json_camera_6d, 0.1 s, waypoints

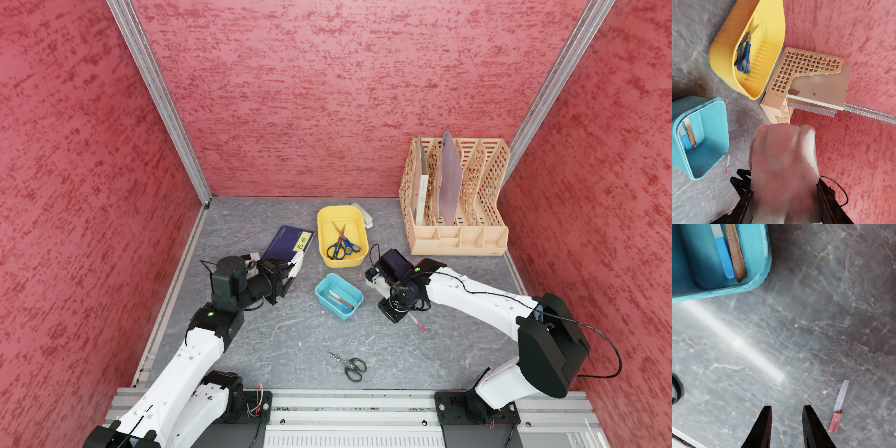R 153 243 842, -13 53 84, 73 -52 45, 21. L -111 115 772, 66 -31 68, 10 -87 -49, 37. Camera 885, 2 -64 -77
{"right": {"position": [0.153, 0.243, 0.842], "rotation": [-0.668, -0.671, 0.321, 0.732, -0.516, 0.446], "gripper": 0.021}, "left": {"position": [-0.111, 0.115, 0.772], "rotation": [-0.741, -0.391, 0.546, 0.097, -0.867, -0.488], "gripper": 0.037}}

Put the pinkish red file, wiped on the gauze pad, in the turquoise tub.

{"right": {"position": [0.191, 0.251, 0.839], "rotation": [-0.678, -0.680, 0.280, 0.717, -0.528, 0.454], "gripper": 0.020}, "left": {"position": [-0.111, 0.114, 0.772], "rotation": [-0.733, -0.393, 0.554, 0.096, -0.867, -0.489], "gripper": 0.000}}
